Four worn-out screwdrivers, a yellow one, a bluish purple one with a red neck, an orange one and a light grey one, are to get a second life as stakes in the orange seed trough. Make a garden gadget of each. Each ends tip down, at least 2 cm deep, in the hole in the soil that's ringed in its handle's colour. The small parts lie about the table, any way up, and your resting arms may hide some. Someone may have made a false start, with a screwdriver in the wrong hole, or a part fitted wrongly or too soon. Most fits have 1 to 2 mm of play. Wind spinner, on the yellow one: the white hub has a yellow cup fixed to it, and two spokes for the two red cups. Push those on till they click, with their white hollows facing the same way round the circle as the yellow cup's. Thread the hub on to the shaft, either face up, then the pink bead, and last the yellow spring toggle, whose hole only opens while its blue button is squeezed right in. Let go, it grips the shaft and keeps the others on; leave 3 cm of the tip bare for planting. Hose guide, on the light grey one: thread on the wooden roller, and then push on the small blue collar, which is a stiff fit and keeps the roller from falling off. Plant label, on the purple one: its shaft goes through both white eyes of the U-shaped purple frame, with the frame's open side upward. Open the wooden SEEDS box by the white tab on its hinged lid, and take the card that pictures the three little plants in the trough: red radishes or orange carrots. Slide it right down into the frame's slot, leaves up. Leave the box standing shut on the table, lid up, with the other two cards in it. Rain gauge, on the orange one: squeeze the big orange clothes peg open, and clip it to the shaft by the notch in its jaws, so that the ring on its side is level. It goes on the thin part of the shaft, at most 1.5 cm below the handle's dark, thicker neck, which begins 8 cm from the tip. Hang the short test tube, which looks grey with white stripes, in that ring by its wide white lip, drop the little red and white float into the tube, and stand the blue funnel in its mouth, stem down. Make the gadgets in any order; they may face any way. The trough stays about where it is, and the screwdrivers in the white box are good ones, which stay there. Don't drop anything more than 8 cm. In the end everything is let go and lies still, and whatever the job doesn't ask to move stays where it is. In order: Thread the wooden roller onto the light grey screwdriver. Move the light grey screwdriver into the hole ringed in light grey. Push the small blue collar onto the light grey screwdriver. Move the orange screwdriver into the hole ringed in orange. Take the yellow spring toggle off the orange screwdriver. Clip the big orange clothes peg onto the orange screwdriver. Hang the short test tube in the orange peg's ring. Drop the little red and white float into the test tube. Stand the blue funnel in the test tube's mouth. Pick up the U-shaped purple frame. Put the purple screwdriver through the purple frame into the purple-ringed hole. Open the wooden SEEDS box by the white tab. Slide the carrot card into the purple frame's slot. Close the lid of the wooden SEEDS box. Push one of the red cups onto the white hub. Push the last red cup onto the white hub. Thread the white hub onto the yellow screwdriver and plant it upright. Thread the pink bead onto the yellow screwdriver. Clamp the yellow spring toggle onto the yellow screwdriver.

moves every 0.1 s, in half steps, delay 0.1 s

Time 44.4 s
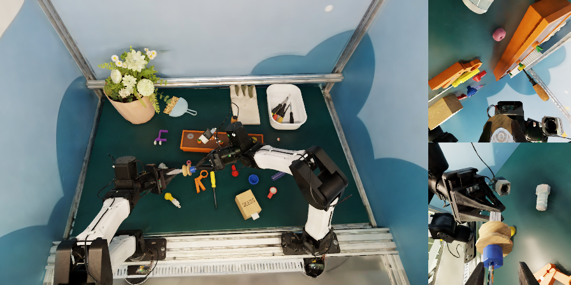C561 R489703338408534481515575564035 L466710336573545552481441578017

R520486483
R513488480497496503500 L483494519533522530490
R510486483 L465488539565546559490
R516506530504534490500 L461474567583564581490
R518524578512572475500 L470470578588574591490
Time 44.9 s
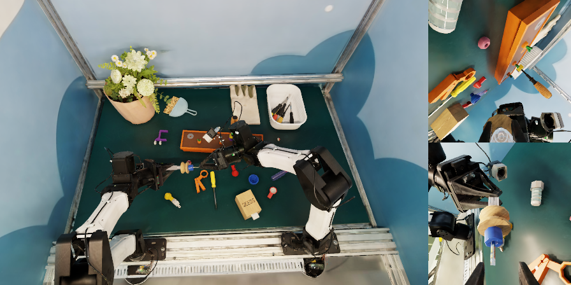C561 R491704339409536482517576563035 L463707342571547553498426568017

R519528609526602472500 L490470580585580596490
R517522624538618475500 L497476581583580599490
R508512610543614480500 L509480579583580602490
R504500603543608485500 L518480578583580605490
R500490595539592492500 L525480579583578605490
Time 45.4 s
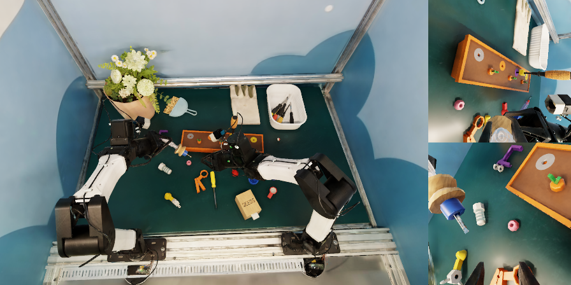C561 R492713351424553538565556551035 L463694366565556551567426497017

R501498582532580494500 L528478585583576605490
R502506566521562498500 L549474585575570595490
R495498553517546499500 L566472585569564584490
R498484541514530505500 L567492560551548563490
R499478534512522508500 L554512541536534546490
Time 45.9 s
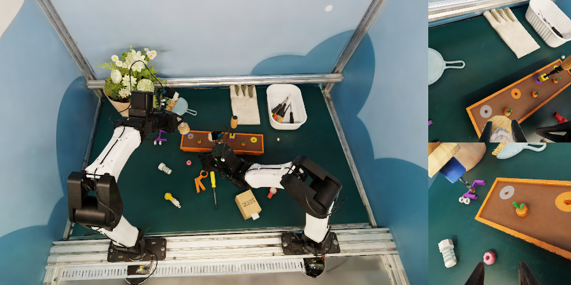C561 R491717358443552563582545536035 L475685382558561554578477441017

R500482524508516510500 L525548520518518530490
R498486520506512508500 L508562515511508521490
R495486517506510508500 L498562511508502512490
R494486516505508510500 L496564504503500508490
R495488512503506508500 L497550503503500506490
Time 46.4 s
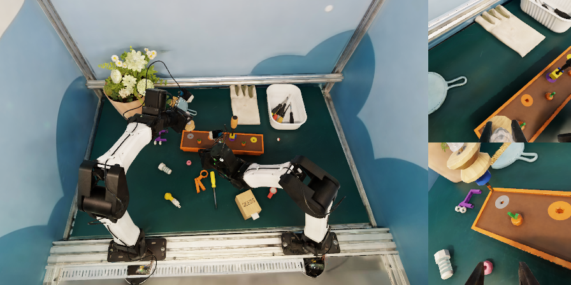C561 R491716361446550568583545533035 L480691386556563554572496431017

R496490507503504506500 L499534504
R499494504 L499520501
L499516501
L499520499
R500504497 L498522496
